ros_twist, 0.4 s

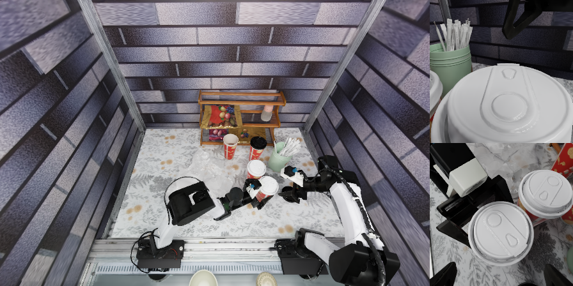R 205 -225 211, 29 68 -67, 93 -35 5, 85. L 225 -169 130, 41 -91 -4, -91 -41 0, 87. Camera -125 69 899, 64 0 -77, 0 -100 0

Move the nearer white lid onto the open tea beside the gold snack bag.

right_twist: {linear: {x: 0.020, y: 0.033, z: 0.004}, angular: {x: -0.01, y: 0.01, z: 0.09}}
right_gripper: {position: 0.086}
left_twist: {linear: {x: -0.001, y: 0.000, z: 0.000}, angular: {x: 0.00, y: 0.00, z: 0.00}}
left_gripper: {position: 0.078}
